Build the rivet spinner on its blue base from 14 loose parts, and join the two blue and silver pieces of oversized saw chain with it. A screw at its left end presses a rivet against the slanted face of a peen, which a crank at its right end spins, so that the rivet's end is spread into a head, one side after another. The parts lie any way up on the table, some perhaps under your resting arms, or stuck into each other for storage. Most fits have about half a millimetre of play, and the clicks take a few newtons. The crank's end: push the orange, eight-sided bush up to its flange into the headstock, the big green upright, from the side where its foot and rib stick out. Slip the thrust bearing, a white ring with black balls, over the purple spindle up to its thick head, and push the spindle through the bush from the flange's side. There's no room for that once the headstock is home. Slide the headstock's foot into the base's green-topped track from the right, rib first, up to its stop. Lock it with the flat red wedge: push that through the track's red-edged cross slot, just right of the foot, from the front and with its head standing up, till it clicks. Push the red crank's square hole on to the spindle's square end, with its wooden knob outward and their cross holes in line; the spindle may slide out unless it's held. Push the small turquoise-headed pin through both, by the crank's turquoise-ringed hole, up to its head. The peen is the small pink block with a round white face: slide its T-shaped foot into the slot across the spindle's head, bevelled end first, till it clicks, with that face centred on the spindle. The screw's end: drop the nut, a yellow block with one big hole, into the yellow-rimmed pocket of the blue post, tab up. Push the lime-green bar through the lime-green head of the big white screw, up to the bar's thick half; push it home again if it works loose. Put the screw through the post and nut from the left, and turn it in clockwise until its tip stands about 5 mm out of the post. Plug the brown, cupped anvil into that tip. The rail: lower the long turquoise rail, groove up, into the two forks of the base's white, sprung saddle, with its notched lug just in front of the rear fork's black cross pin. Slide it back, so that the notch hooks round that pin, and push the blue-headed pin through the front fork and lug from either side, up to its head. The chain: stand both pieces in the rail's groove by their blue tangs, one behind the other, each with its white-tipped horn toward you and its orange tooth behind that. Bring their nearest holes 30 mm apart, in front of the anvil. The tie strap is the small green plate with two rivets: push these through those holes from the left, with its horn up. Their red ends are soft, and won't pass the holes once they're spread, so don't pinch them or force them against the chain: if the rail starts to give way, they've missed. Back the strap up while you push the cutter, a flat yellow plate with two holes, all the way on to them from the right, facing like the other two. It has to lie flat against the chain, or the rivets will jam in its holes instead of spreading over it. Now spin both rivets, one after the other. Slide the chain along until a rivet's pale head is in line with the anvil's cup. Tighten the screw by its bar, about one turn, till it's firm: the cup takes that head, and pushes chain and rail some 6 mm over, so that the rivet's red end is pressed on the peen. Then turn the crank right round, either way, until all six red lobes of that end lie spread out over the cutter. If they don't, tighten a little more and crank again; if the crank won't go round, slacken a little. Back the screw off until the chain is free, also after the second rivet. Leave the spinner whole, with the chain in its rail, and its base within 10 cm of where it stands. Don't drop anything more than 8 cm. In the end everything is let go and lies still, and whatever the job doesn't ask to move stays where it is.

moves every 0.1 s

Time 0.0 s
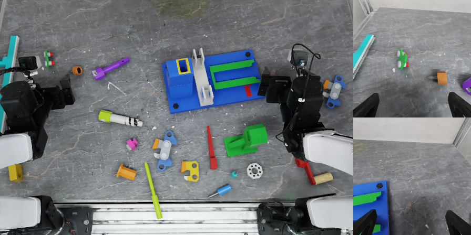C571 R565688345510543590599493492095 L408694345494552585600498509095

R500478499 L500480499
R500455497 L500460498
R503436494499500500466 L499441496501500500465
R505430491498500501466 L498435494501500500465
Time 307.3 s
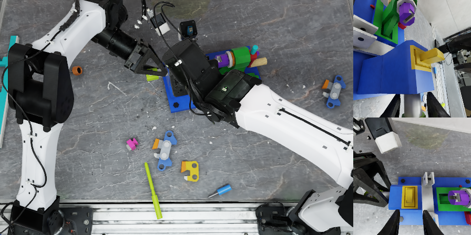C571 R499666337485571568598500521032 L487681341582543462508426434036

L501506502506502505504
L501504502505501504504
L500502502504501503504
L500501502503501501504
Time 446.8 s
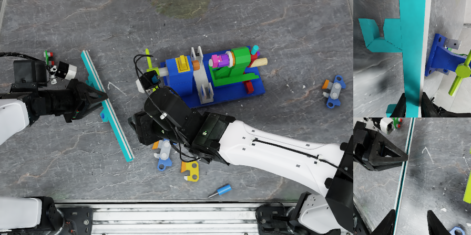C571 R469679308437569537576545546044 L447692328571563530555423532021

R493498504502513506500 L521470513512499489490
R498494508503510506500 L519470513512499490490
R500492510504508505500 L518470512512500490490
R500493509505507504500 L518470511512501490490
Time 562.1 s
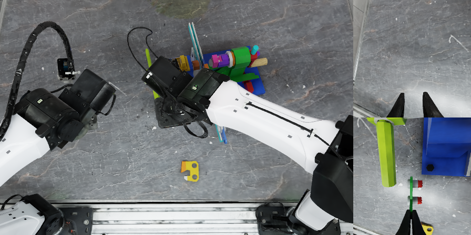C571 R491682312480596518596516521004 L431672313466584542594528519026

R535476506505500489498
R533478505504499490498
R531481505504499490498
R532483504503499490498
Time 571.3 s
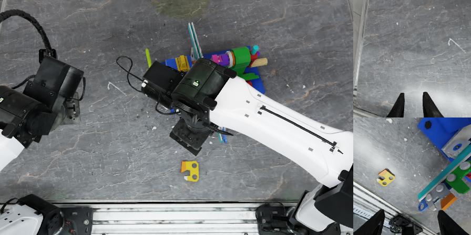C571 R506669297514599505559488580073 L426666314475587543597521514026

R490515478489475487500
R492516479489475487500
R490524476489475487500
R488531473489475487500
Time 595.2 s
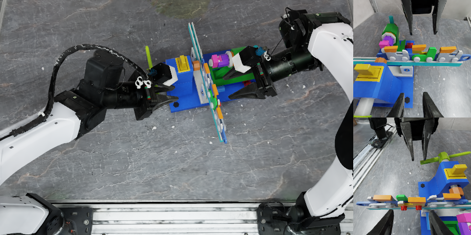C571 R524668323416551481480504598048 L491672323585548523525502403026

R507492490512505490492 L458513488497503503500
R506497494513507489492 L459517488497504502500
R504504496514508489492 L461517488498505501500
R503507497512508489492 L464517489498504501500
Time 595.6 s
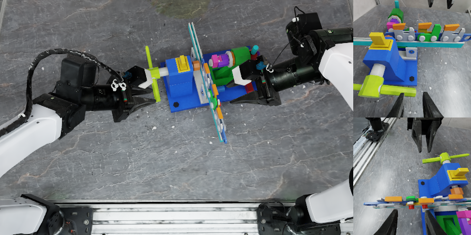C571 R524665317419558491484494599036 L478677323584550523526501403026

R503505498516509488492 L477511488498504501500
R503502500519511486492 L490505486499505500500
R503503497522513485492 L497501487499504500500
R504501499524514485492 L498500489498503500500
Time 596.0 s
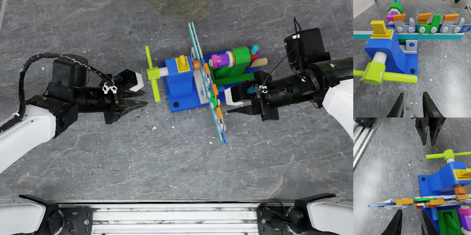C571 R523666311426567505488480597025 L475679322584550521524501403026

R505501502525516485492 L497500490498502500500
R505500505525517485492 L497500491497502500500
R505500506525518485492 L497500492
R506498507526519485493 L498501495
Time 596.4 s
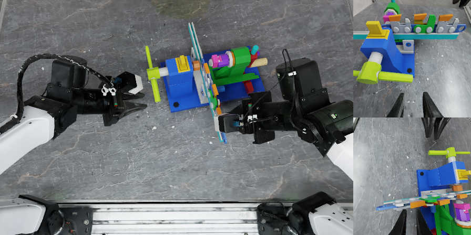C571 R521667304437574524489461591013 L474679320584550519522500402026

R507497508526520486494 L498501497
R508495510526520487495
R509493512526521489495
R510492513526521490495
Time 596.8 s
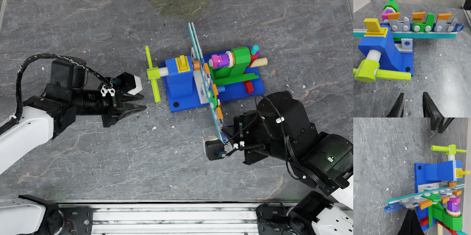C571 R520669298450575543487445582001 L474679320584550518522499402026

R510490512526521491500
R510488512526521492500
R509486512526521494500
R509485511526521495506
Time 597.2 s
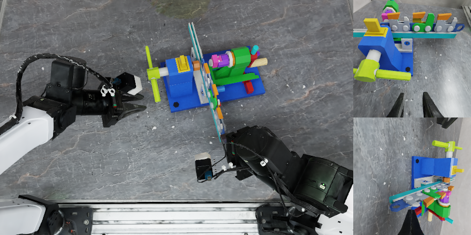C571 R520671294463571559483432571000 L474679320584550518522499402026

R509484511527522495500
R509484510528522495500
R510492512524520498500
R512498514519518501500
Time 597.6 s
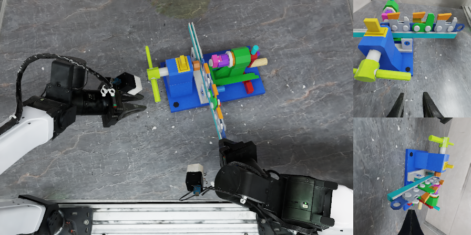C571 R520672292475562574480422559000 L474679320584550518522499402026

R511499515514515504500
R505493513512512507500
R500492511510510508500
R500495509509508507500
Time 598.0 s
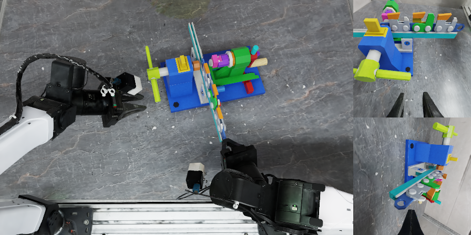C571 R522675293481558579482419556000 L474679320584550518522499402026

R500496508509508506500
R500496508509507506500
R500494508508507506500
R501491509508507507500
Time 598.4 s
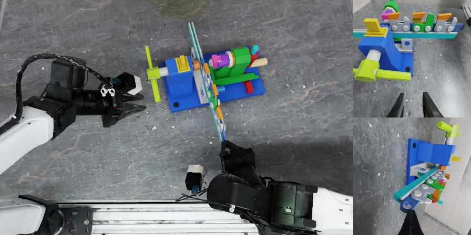C571 R522677293482557580482418554000 L474679320584550518522499402026

R500489509508507507500
R500489509507507507500
R501489509507506506500
R501489509507506506500
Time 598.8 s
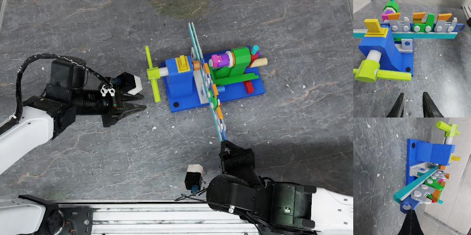C571 R521677293482556581483417554000 L474679320584550518522499402026

R501488509507506506500
R501489508506505505500
R501491506504504504500
R502494504503503502500
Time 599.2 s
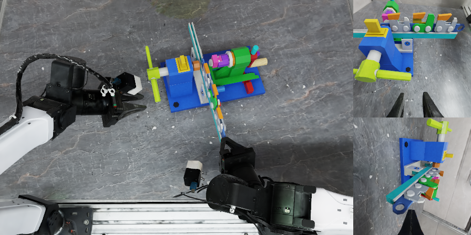C571 R521675295482552584488414550000 L474679320584550518522499402026

R502497502
hold
hold
hold
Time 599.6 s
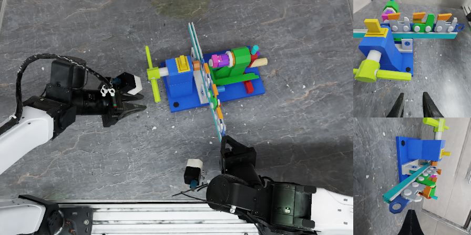C571 R521674295483550585489414549000 L474679320584550518522499402026

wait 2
R499502503
R499503507499500501500
R498504509
R496505508
R493504507499497501500
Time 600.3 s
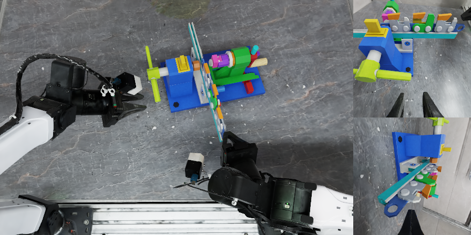C571 R523675298485549586492413549000 L474679320584550518522499402026

R492504507498497501500
R493504505498496501500
R493504502498496500500
R493505499498496499500
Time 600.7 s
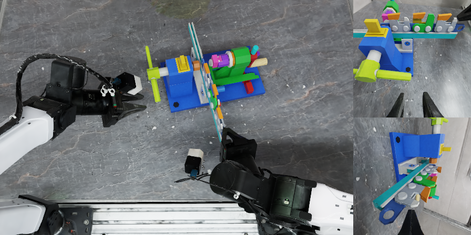C571 R522675300485549586494413549000 L474679320584550518522499402026

R493503499498496499500
R494503499498496499500
R494503498498497499500
R496503499
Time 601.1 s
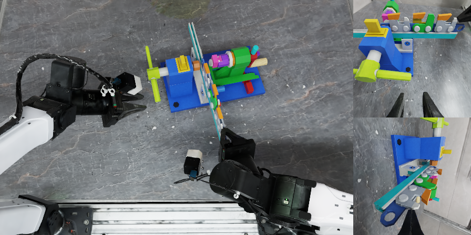C571 R521676300483550585493414550000 L474679320584550518522499402026

R497502499
R498500499
hold
hold
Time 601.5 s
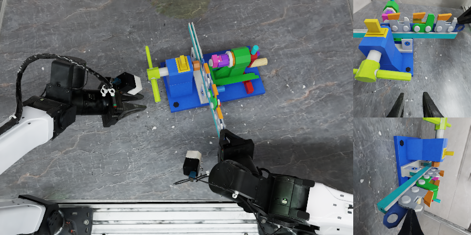C571 R521676300483551584492414550000 L474679320584550518522499402026

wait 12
R499499506
R498499511
R496499515
R493499516
R491498516501497501500
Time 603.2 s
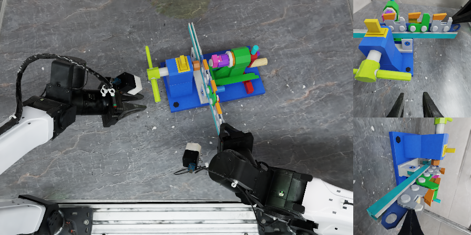C571 R521677304485551584493414551000 L474679320584550518522499402026

R490498516501496501500
R489497516501496501500
R489497516501496501500
R489497516501496501500
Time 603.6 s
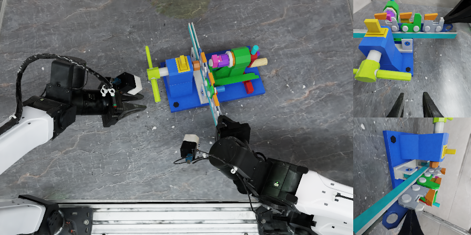C571 R520677309485552584492414551000 L474679320584550518522499402026

R489497517501497501500
R489497517501497502500
R489496517501497502500
R490496515501497502500
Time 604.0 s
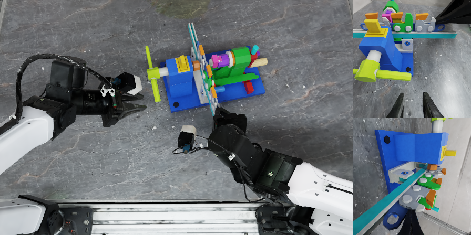C571 R519677314486552584492415551000 L474679320584550518522499402026

R490496514501496502500
R491497512501496501500
R492497508501497501500
R492497507501497501500
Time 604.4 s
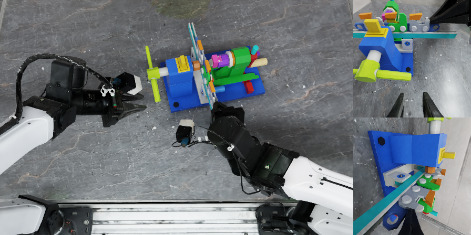C571 R518677317485552584492415551000 L474679320584550518522499402026

R493497508501497501500
R493497510
R493497510
R494498507
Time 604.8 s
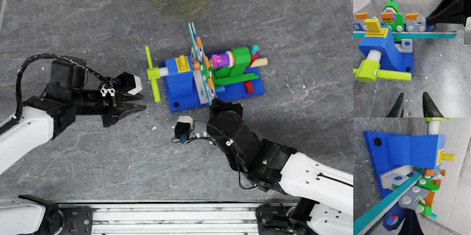C571 R517677319484552584492415551000 L474679320584550518522499402026

R495498504
R495498502
R495498502
R496498502
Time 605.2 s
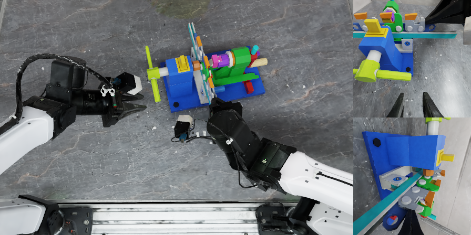C571 R517677320484552584491414551000 L474679320584550518522499402026

R496498502
R496498501
R497499501
hold
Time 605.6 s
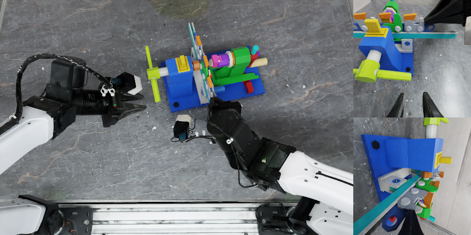C571 R516677320482551584491414550000 L474679320584550518522499402026

hold
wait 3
R500500501
R500500503
R500500503
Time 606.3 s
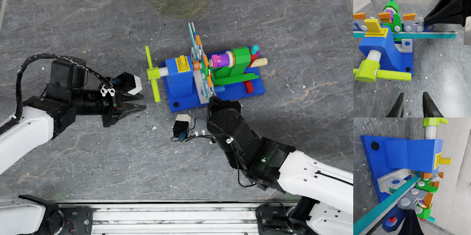C571 R516677321482551584492414550000 L474679320584550518522499402026

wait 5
R500500501
hold
hold
hold
hold
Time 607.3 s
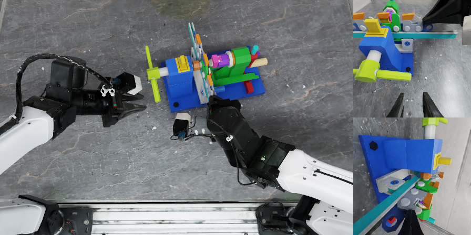C571 R516677321482551584491414550000 L474679320584550518522499402026

R502494492 L500499502494497498474
R504487484 L501498503487493495474
R509480480498503503540 L502497503481490493491
R513476479496506506540 L503496504477489492500
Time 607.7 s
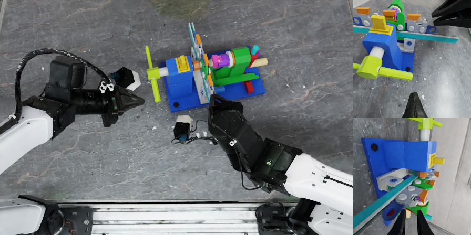C571 R516672318480550584493414550028 L474679320584550519529488405000

R517481489492511509526 L503496504475489491500
R520489497487514511500 L504496504475489490500
R522496503484516512500 L504495505475489489500
R523498506483516514500 L505493506475489489500
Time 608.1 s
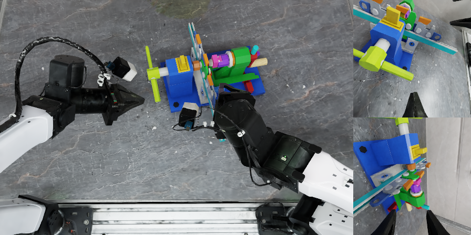C571 R519664319484554582511418556042 L474678321586548519539465415000

R520502504483516515500 L505493506475489489500
R516505502483516516500 L505493506475489489500
R514509501484517516500 L505492506475489489500
R513510501484518515500 L505493506475489489500
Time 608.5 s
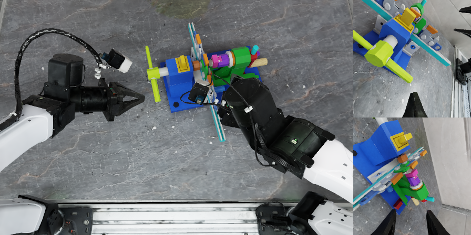C571 R524662323488562578534429561042 L474677322587546519545443431000

R513510501485519515500 L505493506475489489500
R513509502486520516500 L505494506475489489500
R514509502486520516500 L504494506475489489500
R514509502486520516500 L504495506475489489500
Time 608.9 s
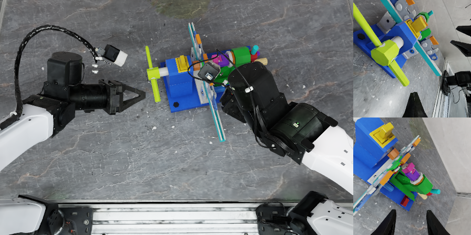C571 R527662326492568573556443560042 L475675324589542520546425452000

R513509502486520516500 L504497505474489490500
R512509502486520516500 L504498504474489490500
R512509501486520516500 L504499504474489490500
R513509501486520516500 L504499503474489490500
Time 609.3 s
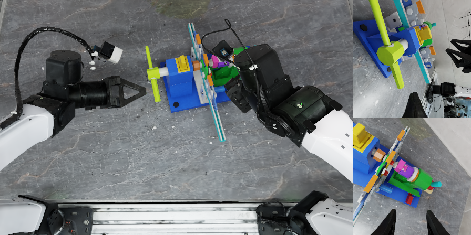C571 R531662330495574567575459551042 L475673326589539522544413477000

R512509501486520516500 L504500503473489490500
R512509500486521516500 L504500503473489490500
R508509497489515511500 L503501502481493492500
R507509496490513511500 L503502501482493493500
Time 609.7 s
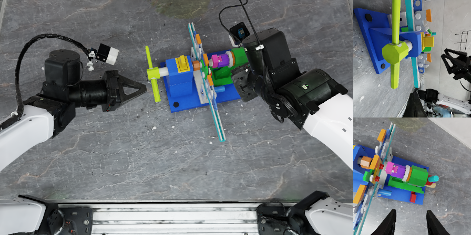C571 R534662333495579561589475539042 L475672327590537523538407501000

R507509495490512510500 L504503501483494494500
R508507498490513510500 L504502501483494494500
R507506498490513510500 L504502502484494494500
R507507497490513509500 L503502502484494494500
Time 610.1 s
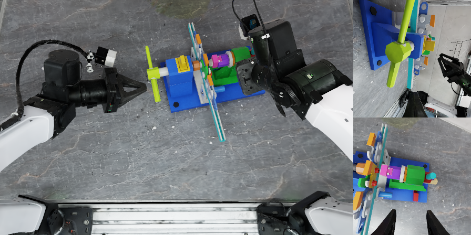C571 R536662335494582557595486529042 L475672327590535524532407517000

R507508497489513509500 L503503502484493495500
R506508495490510507500 L503504502487495496500
R504508493492507505500 L502504501491496497500
R502508491494504502500 L502504501495498499500
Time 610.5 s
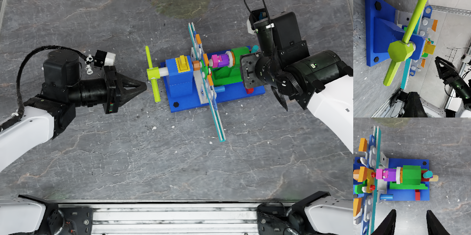C571 R537662336493584554598494521042 L475671328591534525527408529000

R501507491495502501500 L502505501497499500500
R502506492496502500500 L502505501
R502506492496501500500 L502505501
R502505493496501500500 L502504501
